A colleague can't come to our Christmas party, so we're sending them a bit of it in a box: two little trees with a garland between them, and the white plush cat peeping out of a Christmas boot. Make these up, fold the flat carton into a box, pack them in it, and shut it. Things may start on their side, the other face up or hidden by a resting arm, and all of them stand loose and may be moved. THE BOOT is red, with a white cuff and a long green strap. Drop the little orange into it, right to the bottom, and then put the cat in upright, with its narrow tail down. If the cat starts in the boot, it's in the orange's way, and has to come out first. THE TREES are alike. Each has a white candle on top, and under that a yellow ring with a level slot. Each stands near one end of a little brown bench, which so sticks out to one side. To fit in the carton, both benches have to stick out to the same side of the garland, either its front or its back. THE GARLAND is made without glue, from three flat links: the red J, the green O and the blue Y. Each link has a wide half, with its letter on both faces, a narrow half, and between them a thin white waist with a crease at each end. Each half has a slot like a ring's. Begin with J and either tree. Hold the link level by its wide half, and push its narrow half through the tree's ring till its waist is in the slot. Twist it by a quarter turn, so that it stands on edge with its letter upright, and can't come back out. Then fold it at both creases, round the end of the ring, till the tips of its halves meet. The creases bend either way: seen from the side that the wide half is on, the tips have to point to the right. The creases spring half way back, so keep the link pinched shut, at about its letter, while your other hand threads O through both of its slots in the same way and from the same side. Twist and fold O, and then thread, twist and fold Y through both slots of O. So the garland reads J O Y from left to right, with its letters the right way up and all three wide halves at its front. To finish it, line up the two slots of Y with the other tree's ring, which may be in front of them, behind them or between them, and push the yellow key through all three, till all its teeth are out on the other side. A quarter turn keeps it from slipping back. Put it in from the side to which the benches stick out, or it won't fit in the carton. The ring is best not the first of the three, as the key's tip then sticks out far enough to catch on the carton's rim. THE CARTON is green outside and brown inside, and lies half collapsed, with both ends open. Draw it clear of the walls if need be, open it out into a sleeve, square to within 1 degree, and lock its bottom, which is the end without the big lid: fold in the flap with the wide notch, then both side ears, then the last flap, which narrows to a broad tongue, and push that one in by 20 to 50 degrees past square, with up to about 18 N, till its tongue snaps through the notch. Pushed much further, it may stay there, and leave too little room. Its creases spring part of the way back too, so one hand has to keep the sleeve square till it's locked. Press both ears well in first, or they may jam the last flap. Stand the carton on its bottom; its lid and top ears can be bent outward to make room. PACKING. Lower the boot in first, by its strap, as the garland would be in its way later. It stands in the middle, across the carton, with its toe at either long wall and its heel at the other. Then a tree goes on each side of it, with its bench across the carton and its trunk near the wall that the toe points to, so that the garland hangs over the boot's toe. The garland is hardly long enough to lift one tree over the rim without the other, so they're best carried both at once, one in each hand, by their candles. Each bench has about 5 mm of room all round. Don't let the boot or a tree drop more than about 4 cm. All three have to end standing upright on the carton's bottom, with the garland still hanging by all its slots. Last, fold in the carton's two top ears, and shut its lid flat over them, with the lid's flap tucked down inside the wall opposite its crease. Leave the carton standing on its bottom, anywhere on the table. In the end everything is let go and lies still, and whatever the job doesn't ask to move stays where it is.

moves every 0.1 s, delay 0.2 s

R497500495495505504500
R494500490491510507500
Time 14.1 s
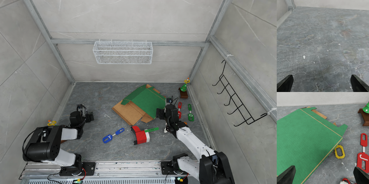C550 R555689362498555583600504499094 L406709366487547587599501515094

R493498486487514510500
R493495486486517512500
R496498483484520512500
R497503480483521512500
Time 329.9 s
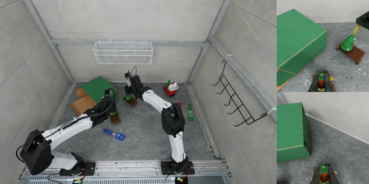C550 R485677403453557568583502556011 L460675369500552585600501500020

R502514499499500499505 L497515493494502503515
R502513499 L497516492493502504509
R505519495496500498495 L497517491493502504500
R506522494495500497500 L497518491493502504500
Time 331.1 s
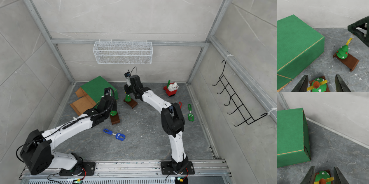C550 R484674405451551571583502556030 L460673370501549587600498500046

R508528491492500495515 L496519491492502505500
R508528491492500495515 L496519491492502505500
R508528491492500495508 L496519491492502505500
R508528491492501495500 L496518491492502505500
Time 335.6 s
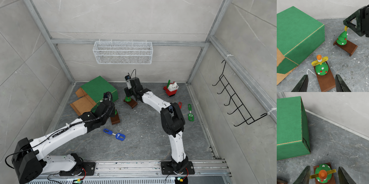C550 R485681403453557567583502556045 L460673358501556583600503496046

L499495502
L499495502
L499495502
L499495502
L499495502
L499495502
L499495502
L500495502
L500495502
L501495502
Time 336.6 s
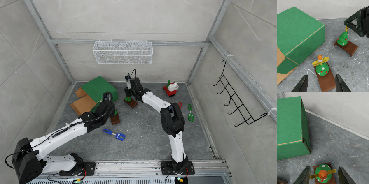C550 R485681403453557567583502556045 L459672358500556583600503497046

L501496502
L501496502
R507491490 L499497504498506501500
R514483479 L498499505496512503500
R514480480 L499498505496513503500
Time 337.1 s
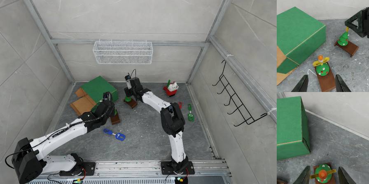C550 R486682402453558567583502556045 L459672358500556583600503498046

R522482480501503500500 L501498504494517503505
R529490482502506500500 L503497502493520504505
R528502485500507499500 L503496502495518503500
R532504492502509500500 L504498500495519504500
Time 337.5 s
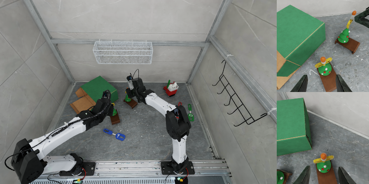C550 R491677394453558567583503556045 L457674360506561579599506487050

R534503497505512501500 L505500499494520504500
R542506495505514501500 L503500500494520504500
R531499499506512502500 L504498500496516503500
R530496501507512502507 L505501499495516503506
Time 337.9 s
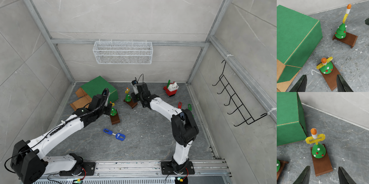C550 R502683388460560569587501549045 L455673361514566574596509474050

R532496500508512503507 L505504500494517504506
R540502496507514502500 L503504502493518504500
R531499500506512502500 L504504501494515503500
R530497501506512502500 L504504499494516503500
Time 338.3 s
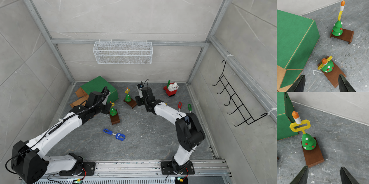C550 R512686385467558574591500541051 L455674362520569569592511462056

R532498500507512502500 L504504499494518503500
R541504495506514501500 L502504500493519504500
R532501499505512501500 L503504499494515503500
R531500500506512501500 L505504498494516503505
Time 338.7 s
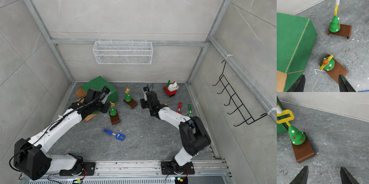C550 R522689382474557578595500531051 L454674364525574563587512452056

R533500499507512502500 L504505498493517502505
R542505494506514501500 L501504500493519503500
R533501498506512501500 L502504499494515502500
R531499499506511501507 L503505496494516502500
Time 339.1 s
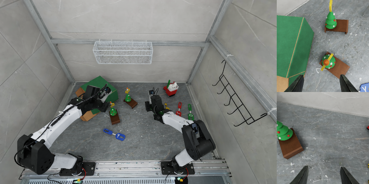C550 R532693379482555581598499522051 L453675365529578556580512441060

R533500498507512501507 L503505496493517502500
R542505493506514501500 L501504498493518502500
R532502497506512501500 L502504498494515501500
R531500497506511501500 L503505495493516501505
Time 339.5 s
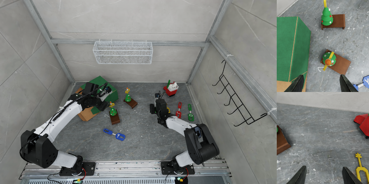C550 R543696376491554584599498512058 L452676366532582548572512432060

R533500497507512501500 L503505495492517502505
R542504493507514501500 L501505498492518502500
R532502497505511500500 L501505496493515501500
R531501497506511500505 L501506494493515501500
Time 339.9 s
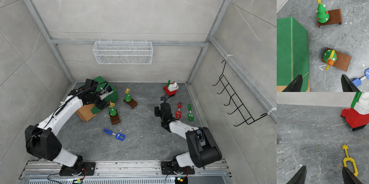C550 R553700373499552586600498502058 L452676367534585540563511423065

R533500497507511500505 L501505493492516501500
R541506492506513500500 L501504496491518501500
R532503495505511500500 L501505495492514500500
R530500496506510500500 L501507493491515500506
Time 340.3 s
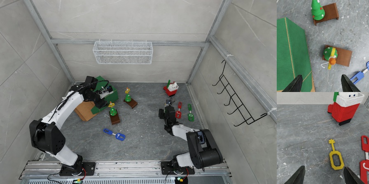C550 R563704370508550586600498491062 L451677369534588532553510416065

R533500496507511500500 L501507491491516500506
R539505493506512500500 L501505494491517500500
R531504495505510499500 L501505493492514500500
R524503498505507499500 L502505490493510498500
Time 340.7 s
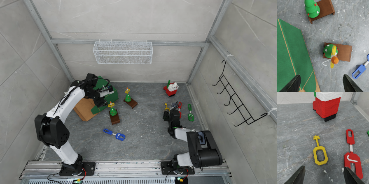C550 R574706367518548586598499480062 L450678370534591524543508410070

R520503499504506499500 L503503489494507497500
R521504498503506499500 L503502491495504496500
R518504498503505499500 L504501493496503496500
R514504498502504499500 L504501494496503496500
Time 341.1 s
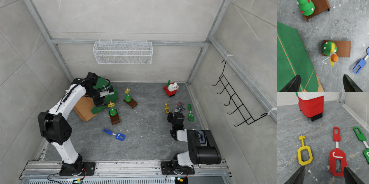C550 R581708365525545586596500473062 L449679369534592519537506407070

R511504499502503499500 L504501494496503496500
R510503500 L504501495496503496500
R510503499501502499500 L504501495496502496500
R510504499501502499500 L504502495496502496500
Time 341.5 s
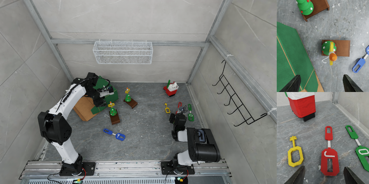C550 R585709364528544585595500468062 L449679368534592519537506407070

R509504499 L504502495496502496500
R506505500 L504502495496502496500
R503503500 L504502495496502496500
R501502501 L504502495496502496500
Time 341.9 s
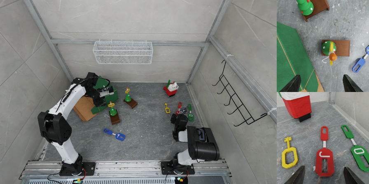C550 R588709363530543585594500466062 L449678368534592519537506407070

R501502501 L504502495496502496500
R502503501 L504502496497502496500
R502503501 L503502497498502497500
R502503501 L502500498
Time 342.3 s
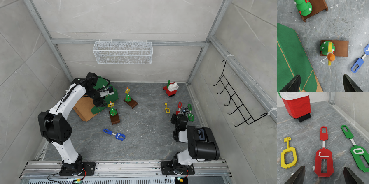C550 R587709363530543585594500467062 L450679368536592516536503407070

R501503501 L501501498
R501504500
R502504500
R501504501
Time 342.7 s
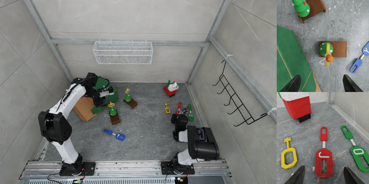C550 R588709363530542586594500467062 L450679367537592516535502406070

R502503501
R502504501
R502503501
R501503501
R501503501
R502503501
R501503501
R501503501
R502503501
R501503501
R501503501
R502503501
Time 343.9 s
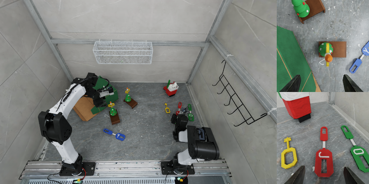C550 R588709363530542586594500467062 L450679367538591515535502406070

R502503501
R501503501
R503511507
R505518512
R506520515
R506511517
R505500520506500499500
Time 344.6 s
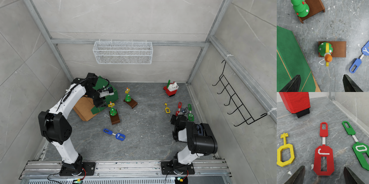C550 R588717363530548583594499467062 L450679367538591515535501406070

R505499518506500499500
R504500514505500499500
R504502511504500499500
R503503509504500499500
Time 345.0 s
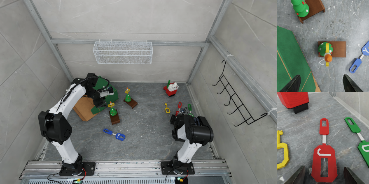C550 R589719366530546584594500467062 L450679367538591515535501406070

R503504508503500499500
R503505508503500499500
R503505506
R502505505
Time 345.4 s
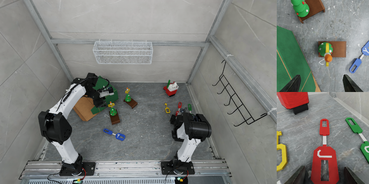C550 R589720368529543585594501467062 L450679367538591515535501406070

R502505503
R502505502
R502505502
R502505502
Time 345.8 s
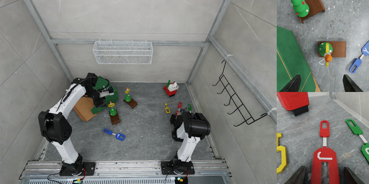C550 R589720368530542586594501467062 L450679367538591515535501406070

R502506502
R502506502
R501505502
R501505501
R501505501
R501505501
